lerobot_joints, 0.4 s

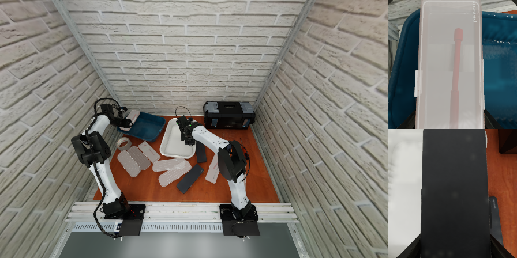R joints 38 120 103 -49 18 35, 428 -35 126, 49 0 -87, -1 -100 0, 69. L joints 20 132 117 -44 18 27, 554 452 113, 56 -12 -82, -21 -98 1, 68. Camera -47 -57 800, 63 0 -78, 0 -100 1
{"right_j1.pos": 38.3, "right_j2.pos": 119.9, "right_j3.pos": 103.2, "right_j4.pos": -48.5, "right_j5.pos": 18.1, "right_j6.pos": 34.7, "right_grip.pos": 74, "left_j1.pos": 20.4, "left_j2.pos": 132.2, "left_j3.pos": 116.9, "left_j4.pos": -43.6, "left_j5.pos": 18.2, "left_j6.pos": 26.9, "left_grip.pos": 73}

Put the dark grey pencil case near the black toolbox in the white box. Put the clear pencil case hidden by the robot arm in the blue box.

{"right_j1.pos": 39.6, "right_j2.pos": 137.6, "right_j3.pos": 119.4, "right_j4.pos": -48.3, "right_j5.pos": 22.3, "right_j6.pos": 41.3, "right_grip.pos": 46, "left_j1.pos": 20.5, "left_j2.pos": 141.8, "left_j3.pos": 119.1, "left_j4.pos": -36.7, "left_j5.pos": 20.5, "left_j6.pos": 30.4, "left_grip.pos": 47}
